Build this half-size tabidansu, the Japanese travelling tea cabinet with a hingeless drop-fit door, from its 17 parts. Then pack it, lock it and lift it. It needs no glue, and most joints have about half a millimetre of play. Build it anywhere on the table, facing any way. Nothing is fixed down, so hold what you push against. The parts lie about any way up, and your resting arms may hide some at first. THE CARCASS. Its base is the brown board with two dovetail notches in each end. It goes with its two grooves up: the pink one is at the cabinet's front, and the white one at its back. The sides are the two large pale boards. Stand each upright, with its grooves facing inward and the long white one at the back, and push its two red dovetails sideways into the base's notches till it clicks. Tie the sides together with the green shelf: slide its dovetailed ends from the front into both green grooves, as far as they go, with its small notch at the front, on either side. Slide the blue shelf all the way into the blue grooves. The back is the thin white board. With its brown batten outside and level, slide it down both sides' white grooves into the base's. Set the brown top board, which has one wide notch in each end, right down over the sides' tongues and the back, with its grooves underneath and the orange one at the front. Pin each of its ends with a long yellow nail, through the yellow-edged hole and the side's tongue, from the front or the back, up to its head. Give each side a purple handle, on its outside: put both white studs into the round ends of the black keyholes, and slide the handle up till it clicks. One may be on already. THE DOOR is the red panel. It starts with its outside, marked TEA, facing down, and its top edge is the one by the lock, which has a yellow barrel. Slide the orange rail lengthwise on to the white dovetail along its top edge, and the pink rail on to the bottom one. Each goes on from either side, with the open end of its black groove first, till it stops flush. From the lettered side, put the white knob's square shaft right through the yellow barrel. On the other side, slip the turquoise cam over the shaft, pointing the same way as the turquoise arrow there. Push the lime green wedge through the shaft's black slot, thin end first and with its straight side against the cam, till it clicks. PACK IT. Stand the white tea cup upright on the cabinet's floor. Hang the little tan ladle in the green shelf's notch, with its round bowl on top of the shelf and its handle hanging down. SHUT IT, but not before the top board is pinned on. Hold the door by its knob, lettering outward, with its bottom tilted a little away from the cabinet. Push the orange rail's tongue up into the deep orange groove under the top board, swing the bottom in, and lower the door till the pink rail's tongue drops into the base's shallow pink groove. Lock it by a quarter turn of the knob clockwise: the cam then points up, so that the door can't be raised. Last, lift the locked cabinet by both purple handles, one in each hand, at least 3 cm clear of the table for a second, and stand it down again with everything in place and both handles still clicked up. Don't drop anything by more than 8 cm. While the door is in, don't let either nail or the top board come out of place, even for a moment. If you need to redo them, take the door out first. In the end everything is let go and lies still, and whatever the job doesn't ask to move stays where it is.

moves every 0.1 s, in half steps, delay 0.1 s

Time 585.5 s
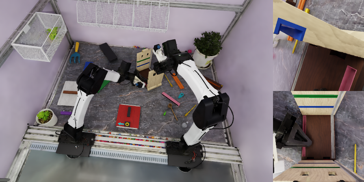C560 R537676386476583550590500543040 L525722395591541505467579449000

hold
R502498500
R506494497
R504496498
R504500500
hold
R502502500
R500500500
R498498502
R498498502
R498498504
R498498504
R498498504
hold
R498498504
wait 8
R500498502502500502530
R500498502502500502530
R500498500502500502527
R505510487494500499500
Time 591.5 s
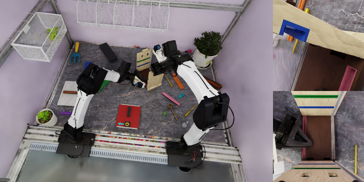C560 R537677386476583551590500544068 L525722395591541505467579449000

R502502500
R502506500
R502506498
R500504500
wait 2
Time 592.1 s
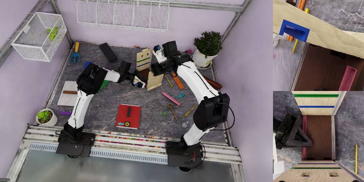C560 R537677386475582551590500544068 L525722395591541505467579449000

R500504500
R502508500
R502506500
R502506498
R502506498
R502506498
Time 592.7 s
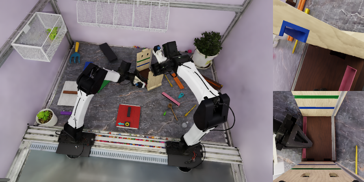C560 R537677386475582552590500544069 L525722395591541505467579449000

R504508498
R502508498
R504506498
R504506498
R504506498
R502506498
R502506498
R502506498
R502506498
R502506498
R502506498
R502506498
R502506498
R502506498
R502506498
R502506498
R502506498
R502504498
R502504498
R502504498
R502504498
R503500490496500498500 L498494498
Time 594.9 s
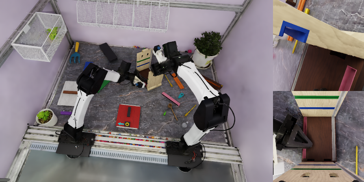C560 R537677386475582552590500544069 L525722395591541505467579449000

R504494483494500499500 L498488496498502500500
R505488477494500499500 L493482495496502502500
R507482473494500501500 L489478493496502504500
R502470480499502506500 L483476496497500510500
R497458488505504511500 L478472500500498514500
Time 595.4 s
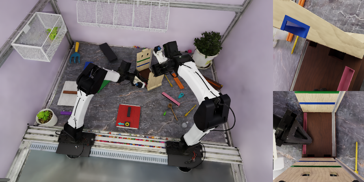C560 R538677383476584549590500544069 L524722395590543504466578448000

R494460485510508519500 L480472504502496518500
R492460481515512524500 L485472512504494520500
R493474471516518532500 L490472517506492521500
R493486471516522536500 L494472519508492521500
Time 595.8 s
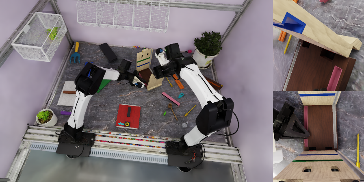C560 R539677378475584547591504541069 L522723392587550501459572444000

R497500474519528542460 L496470523512492521500
R500504482523534546460 L497472527512492521500
R494484503525528539460 L497472527514492517500
R494484515527530541471 L503468528515492512500
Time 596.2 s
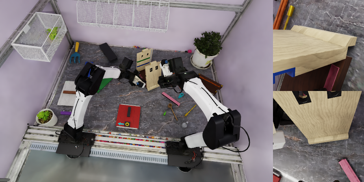C560 R542687367472584547595515528025 L522723392582557500453567442000

R492490521529534545480 L509466529517494510500
R494488519526526537500 L509466529517494508500
R493490525527530539500 L513472529519494504500
R490488539531534541500 L517480528518496500500
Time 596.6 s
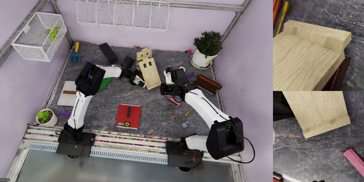C560 R544696362470580552595526514000 L522723392578562500450563441000

R494508539529540545500 L517478530518496498500
R495514545529542547500 L517478528518496498500
R493508563532544549500 L517480528518498498500
R488506576534546551500 L517480528518498498500
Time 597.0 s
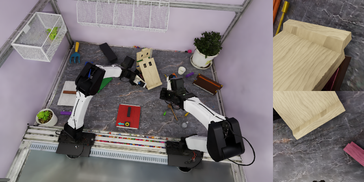C560 R546708361469576557592539497000 L522723392578562501450563441000

R485512582529542547500 L517480528518498498500
R483512582527540543500 L517480528518498498500
R481494579528530537500 L517480528518498498500
R480482571528524531500 L517480528518498498500
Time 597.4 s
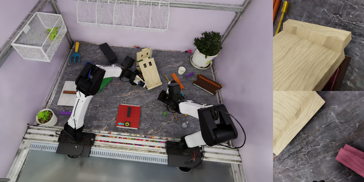C560 R545721365470573562583552479000 L522723392578563500450563440000

R482472568529520527500 L517480528520498498500
R481472567527520523500 L517478528520498498500
R481478561522516520500 L517480528520498498500
R480476557522512516500 L517480528520498498500
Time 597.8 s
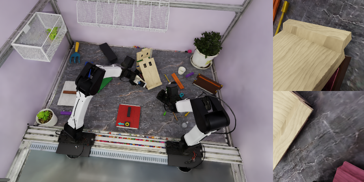C560 R545725370471569567576559473000 L522723392578563500450562440000

R479482549515508512500 L517478528520498498500
R480486538513506511500 L517480528520498498500
R481488532509504507500 L517480528520498498500
R481492528507502505500 L517480528520498498500
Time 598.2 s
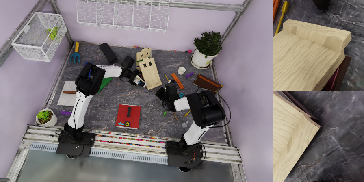C560 R544725375470564570572563473000 L522723392578563500450562440000

R479496527 L517480528520498498500
R479498525504500502500 L517478528520498498500
R480500520 L517480528520498498500
R485500514 L517480528520498498500
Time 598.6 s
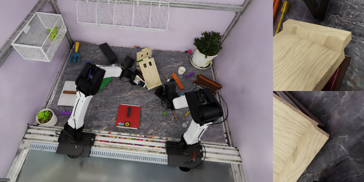C560 R542725378470563571572564473000 L522723392578563500450562440000

R489500507 L517480528520498498500
R491500505 L517480528520498498500
R491500505 L517478528520498498500
R491500505 L517480528520498498500
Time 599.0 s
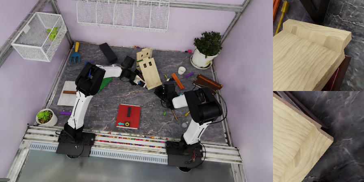C560 R542725379470563571572564474000 L522723392578563500450562440000

R491500505 L517478528520498498500
R492500503 L517480528520498498500
R496500500 L517480528520498498500
L517478528520498498500
